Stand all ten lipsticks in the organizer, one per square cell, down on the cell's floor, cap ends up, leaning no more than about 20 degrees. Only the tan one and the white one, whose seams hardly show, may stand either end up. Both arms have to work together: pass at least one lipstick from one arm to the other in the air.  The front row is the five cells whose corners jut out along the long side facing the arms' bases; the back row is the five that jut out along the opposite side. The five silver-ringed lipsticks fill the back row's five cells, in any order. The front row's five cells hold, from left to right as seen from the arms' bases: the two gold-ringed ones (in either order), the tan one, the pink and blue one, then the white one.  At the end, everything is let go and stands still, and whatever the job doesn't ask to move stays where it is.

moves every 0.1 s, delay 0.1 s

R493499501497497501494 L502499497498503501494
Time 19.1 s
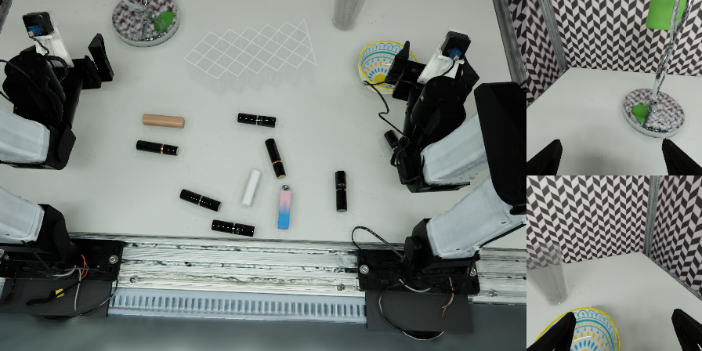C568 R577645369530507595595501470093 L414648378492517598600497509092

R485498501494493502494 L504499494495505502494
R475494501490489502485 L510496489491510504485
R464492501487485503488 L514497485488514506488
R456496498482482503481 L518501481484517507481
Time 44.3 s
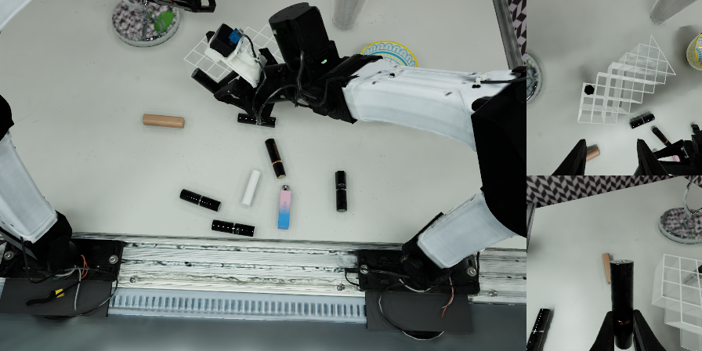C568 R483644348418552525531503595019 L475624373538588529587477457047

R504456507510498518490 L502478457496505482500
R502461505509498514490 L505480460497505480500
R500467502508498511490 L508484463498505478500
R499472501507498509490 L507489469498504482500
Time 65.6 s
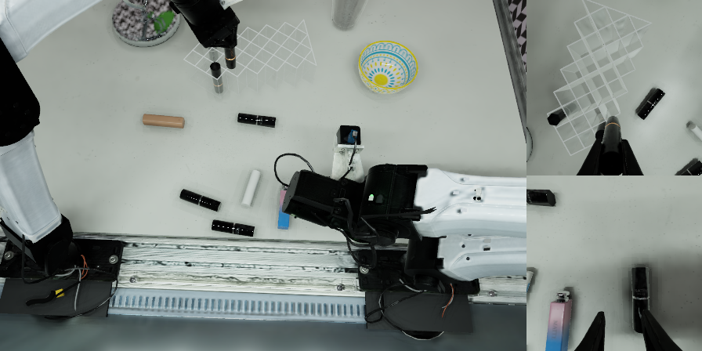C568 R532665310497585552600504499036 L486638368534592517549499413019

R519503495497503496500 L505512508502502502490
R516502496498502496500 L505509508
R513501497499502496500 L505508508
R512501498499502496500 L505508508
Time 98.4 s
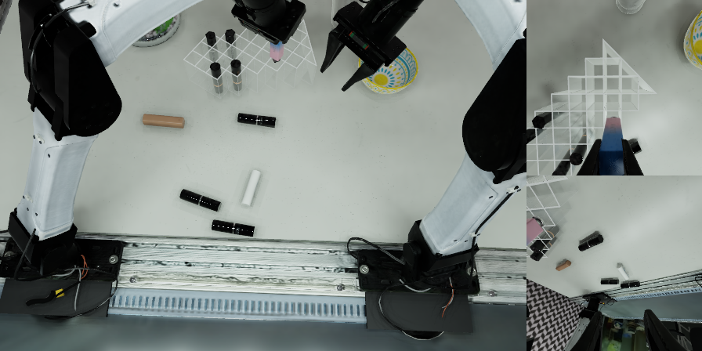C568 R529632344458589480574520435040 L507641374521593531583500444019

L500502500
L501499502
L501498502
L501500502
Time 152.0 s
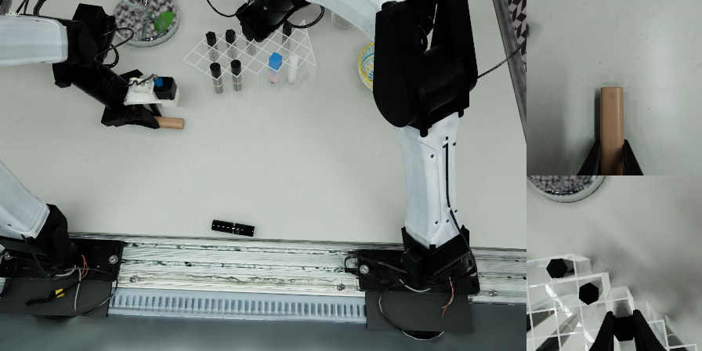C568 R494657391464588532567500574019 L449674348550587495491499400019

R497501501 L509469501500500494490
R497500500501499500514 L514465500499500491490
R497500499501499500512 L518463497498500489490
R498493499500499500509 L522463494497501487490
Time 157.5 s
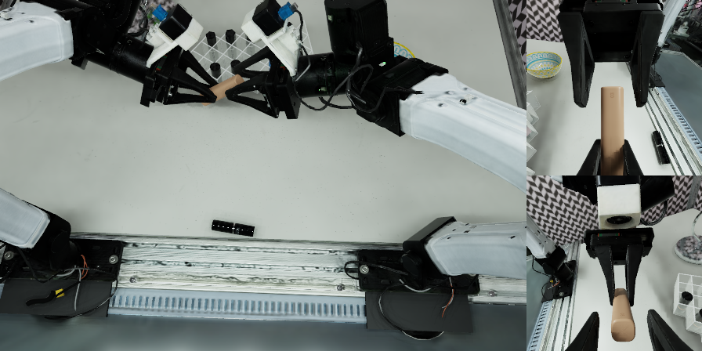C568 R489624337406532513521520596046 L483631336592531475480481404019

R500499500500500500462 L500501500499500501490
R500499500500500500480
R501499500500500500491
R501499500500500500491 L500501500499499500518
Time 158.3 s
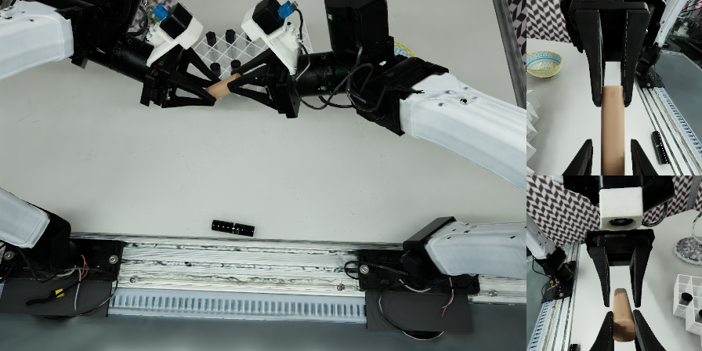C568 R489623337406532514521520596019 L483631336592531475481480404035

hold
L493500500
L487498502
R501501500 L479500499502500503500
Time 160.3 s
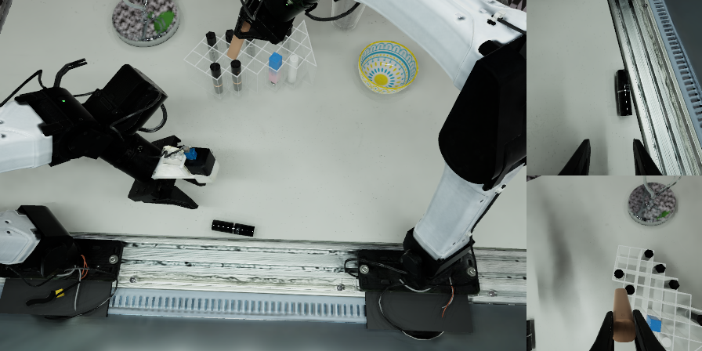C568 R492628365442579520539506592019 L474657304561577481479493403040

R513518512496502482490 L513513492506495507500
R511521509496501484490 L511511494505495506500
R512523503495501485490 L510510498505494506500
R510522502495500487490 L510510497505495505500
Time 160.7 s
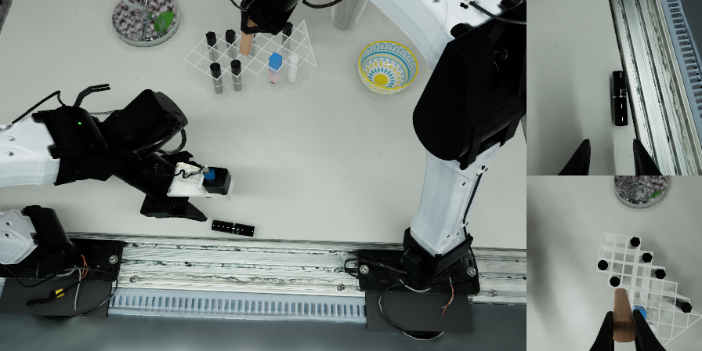C568 R495631370455587520543501590019 L477661300556582486481496402040

R507520501496500489490 L509508497504496504500
R506518499497499492490 L507506499504496503500
R504517498497499494490 L507505500503497503500
R503516498497499495490 L507505499503498503500
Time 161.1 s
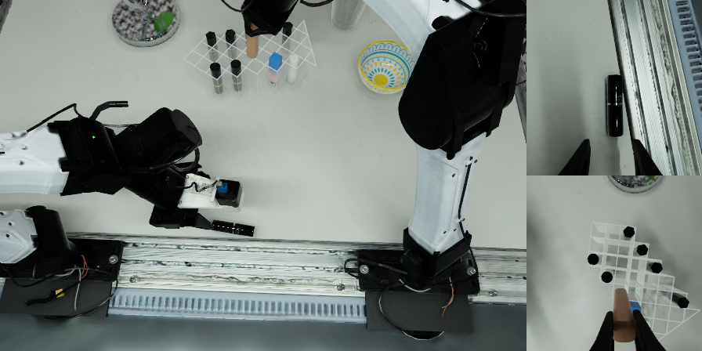C568 R496635372462591519544500590019 L480663297552585489482498402040

R503517498497499496490 L508505499503498502500
R502518498497499496490 L509502499504498501500
R502516497498499497490 L508500501504498500500
R502515497498498497490 L506499503503498500500
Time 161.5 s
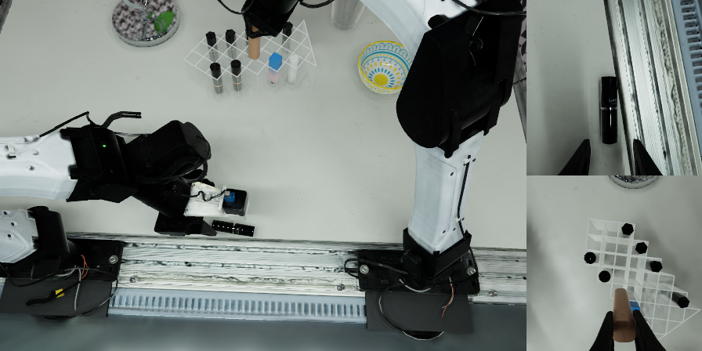C568 R497636373464591519544499590019 L481665295549587490483498402040

R501515496497498497490 L505498505502498499500
R501513496497498497490 L505498504
R501513496497499497490 L505497504
R501512496497499498490 L505497504
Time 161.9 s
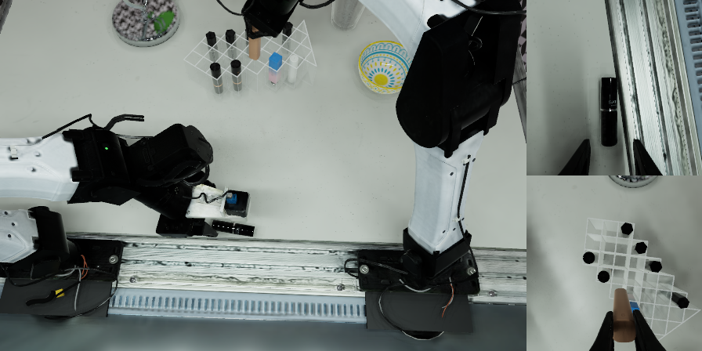C568 R497637373464591519544499590019 L481666295549587491484498401040

R501511496498499498490 L504497503
R502509496 L504497502
R501506498 L503497502
L503497501
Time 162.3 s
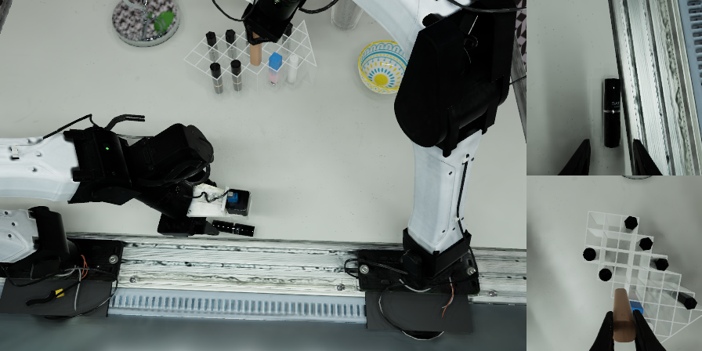C568 R497640372466593516543500590019 L481666296549587492485499401040

L502498501
L502498500
hold
hold
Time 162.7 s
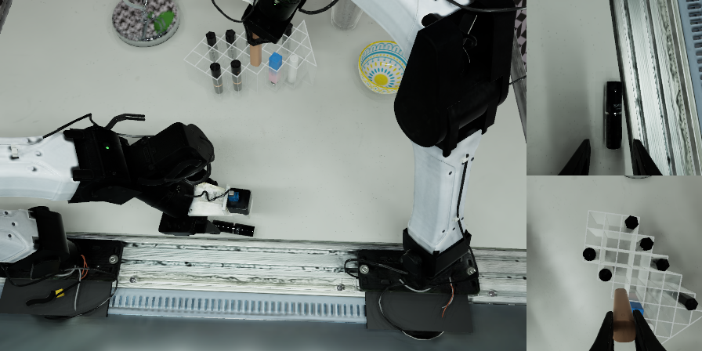C568 R497640372466592517543500590019 L482665296550586492485500401040

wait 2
L501503500
R500501500 L501505499
R500503500 L502509499
R501505500 L502512499501501500500
R501506500 L502516498
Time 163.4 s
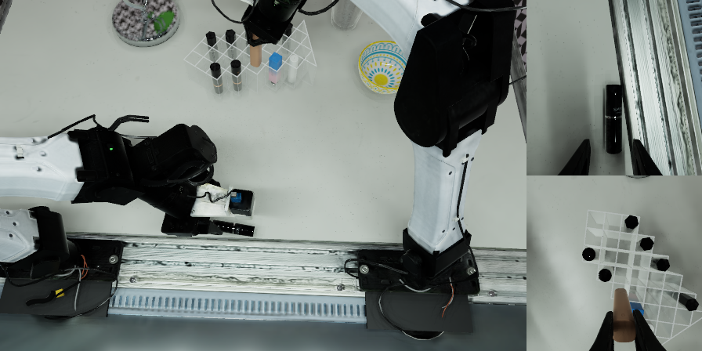C568 R497641372466593517543500590019 L483666296550586492484500401040

R500505500 L500519497
L498517497
R499501501 L497516498
R500503501 L498514499
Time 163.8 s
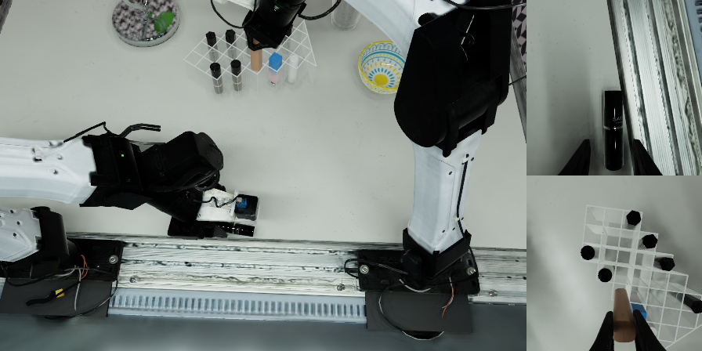C568 R497643372466593516543500590019 L485669296550586493483501401040

R500502501 L496514498
R500502501 L496513498
R500502501 L495512497
R500502501 L495511497
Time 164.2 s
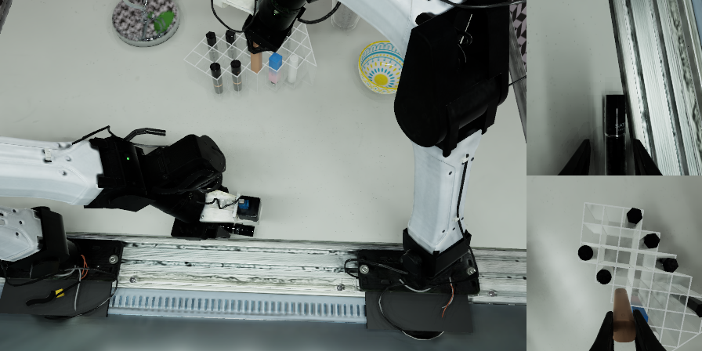C568 R497646372466593516543500590019 L486671296551586493483502401040

R499500501 L493510497
R499500501 L493509497
L492509497
L492509497
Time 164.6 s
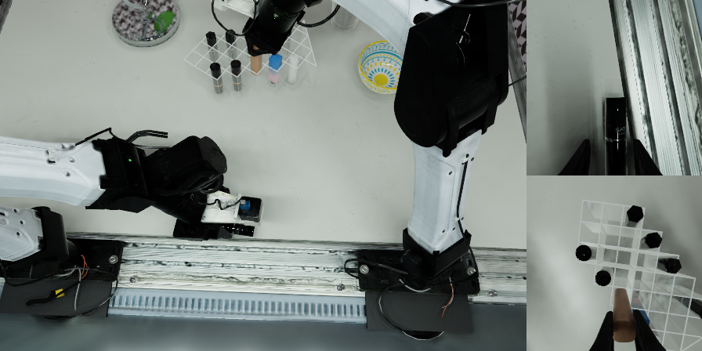C568 R497647372466593516543500590019 L487672296551586493483502401040

R499497501 L492509497499500503500
R499496501 L493507497
R500497500 L496504499
R500497500 L497502499
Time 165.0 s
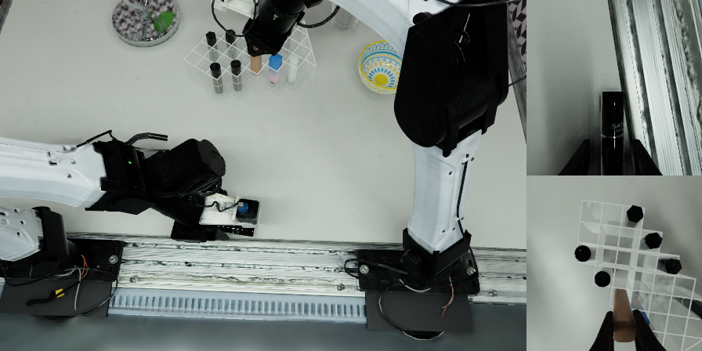C568 R497647372466593516543500590019 L485674295550586493483501401040

R500497500
R500497500
R500497500
R500497500
R500497500
R500497500
R500497500
R500497500
R500501500 L500500500500500500488
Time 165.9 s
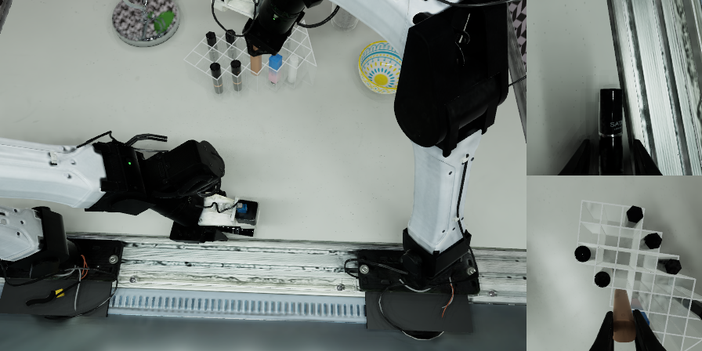C568 R497647372466593516543500590019 L484674295549587493483501401040

R500505500 L500500500500500500488
R500509500 L500500500500500500474
R500512500 L500500500500500500480
R499514501501499501490 L500500500500500500489
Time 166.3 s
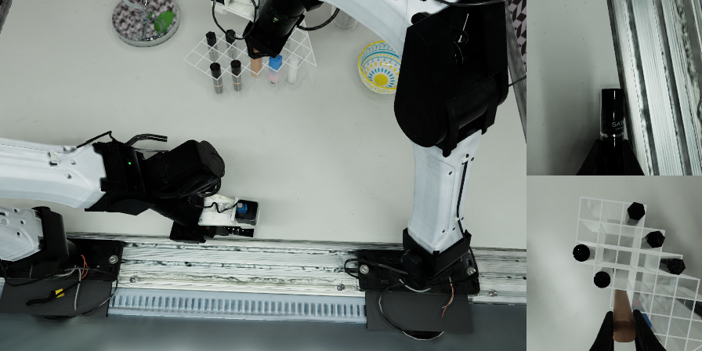C568 R497649372466593516543500590019 L484674295549587493483501401019

R498516502 L500500500500500500491
R498516502 L500495501500500500491
R498515502 L500489501500499500491
R498512502 L501482505499499498490
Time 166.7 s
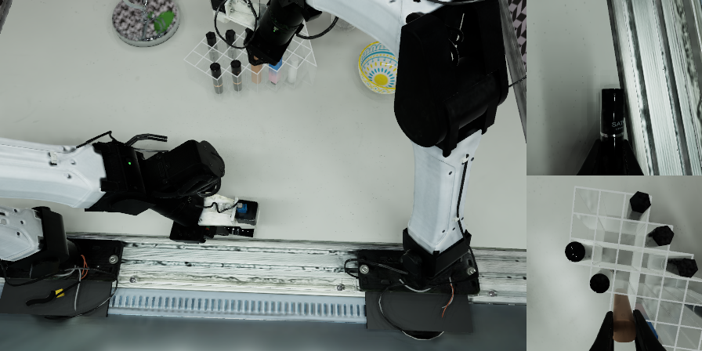C568 R497654371466593516543500590019 L484674295549587492483501401019

R498511502 L504474510499499495490
R498509501 L510468517499498490490
R499508501 L512465522498498487490
R499507500499498500514 L514466526498499484490
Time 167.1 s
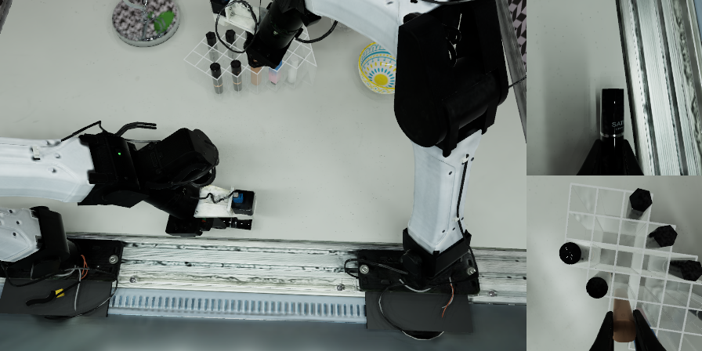C568 R497656372466592517543499590019 L484669298552585493487500401019

R499506500499498500512 L516465529498500481490
R499499500499498500509 L518465532498501478490
R500492499 L522462534499501475490
R502479498498499502500 L524459536499501473490
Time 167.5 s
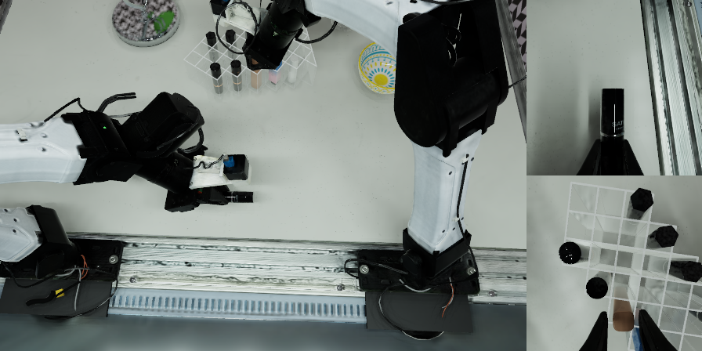C568 R497656372466592517542499591030 L485663307562578494494497400019

R504467498498499503500 L525459536500501472490
R507457493498499508506 L524459536500501473490
R510451487498498512506 L524458536501501473490
R511458487498498511500 L521463528502502478490
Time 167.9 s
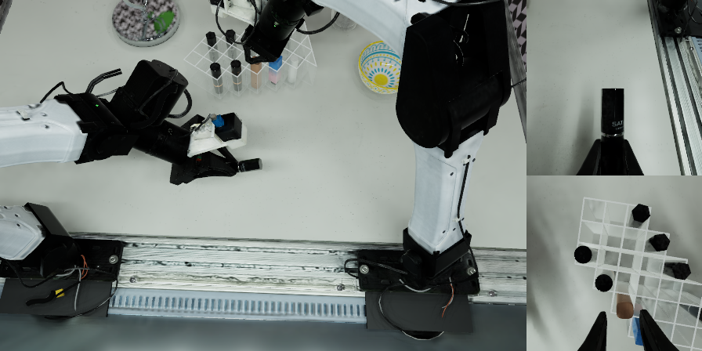C568 R497648371462591516541501591034 L489657318577564494498493400019

R513461483497497514508 L520462528502502478490
R514468478495496516508 L518462529501501478490
R512476478494496515505 L516466528501500480490
R514471476495496519506 L516463531501499478490
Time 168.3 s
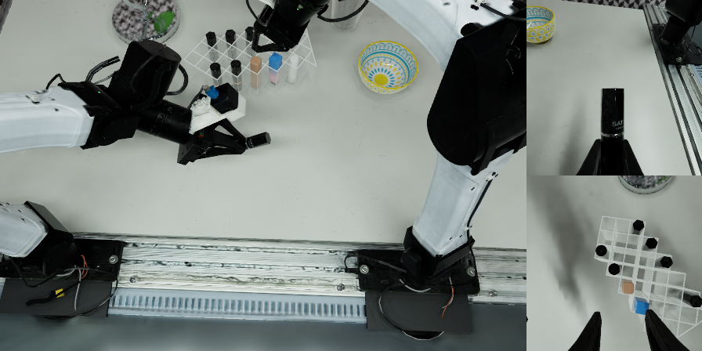C568 R501636367450585516539506592043 L492651326586551495499491400019

R513468474496494523506 L517460534501499476490
R515469470495493526505 L517457540501498474490
R515467472497493529500 L516455542502498474490
R512472473497493529500 L515453539503499474490
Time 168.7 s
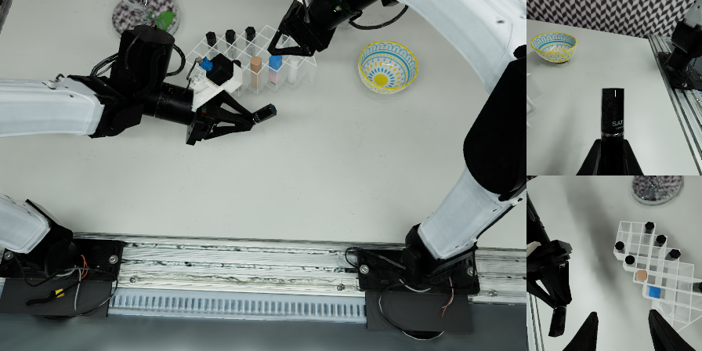C568 R506629361437577512536515592049 L495647333592538497502486401019

R510477473498492529500 L514453537504499475490
R504482482499493522500 L510460526505500481490
R501485485500494519500 L508463522505500483490
R499487487500495517500 L507465520505500484490
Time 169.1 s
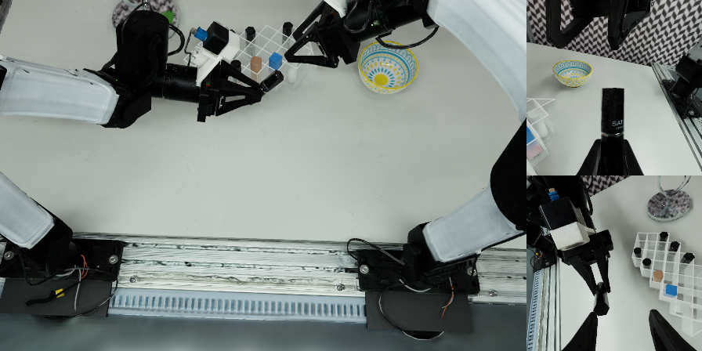C568 R512624353419558508528526592050 L500640344598519500504482402019

R500491489500496513500 L505472518504500488490
R494493493500497510500 L503478513504500491490
R491495498500498507500 L501480508505501493490
R490498498499498505500 L501483507506501495490
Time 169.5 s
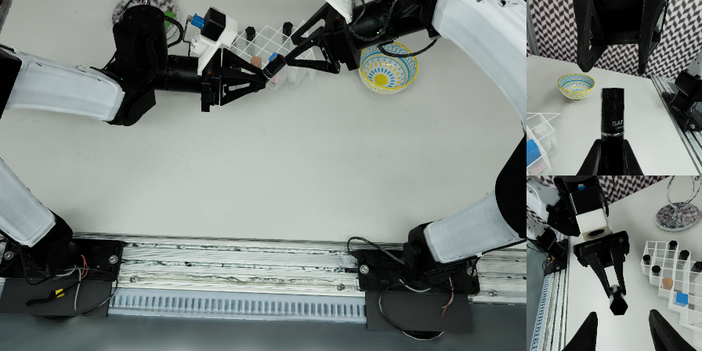C568 R511623351414550506523528593050 L501636347599511501503481402019

R490499498499499504500 L500486507505501496490
R489500497498499503500 L500488507505501497490
R490503498498499503500 L500491506504500497490
R492501499 L500495503503500498490
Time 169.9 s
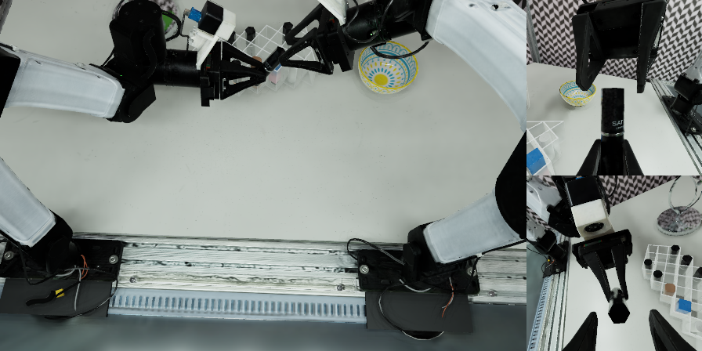C568 R509623351413549506521527594050 L501633348600508501502484401019

R493502499
R493504499
R494504499
R497503500
